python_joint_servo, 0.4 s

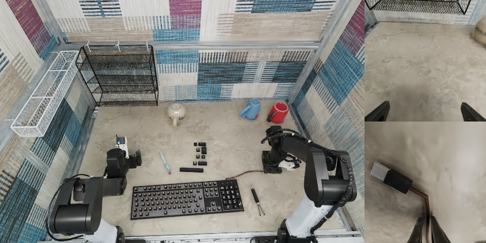R joints -3 101 60 -48 0 93, 298 -319 15, 1 0 -100, -100 10 0, 10. L joints 0 89 23 37 0 -1, 385 308 66, 87 1 -49, 2 -100 2, 92. Camera -117 55 899, 63 0 -78, -2 -100 -2
right.servo_j([-0.052, 1.764, 1.043, -0.831, 0.004, 1.622])
right.gripper.move(0.010)
left.servo_j([0.008, 1.555, 0.409, 0.650, -0.002, -0.013])
left.gripper.move(0.092)

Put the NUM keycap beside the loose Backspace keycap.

right.servo_j([-0.051, 1.719, 1.111, -0.957, 0.000, 1.616])
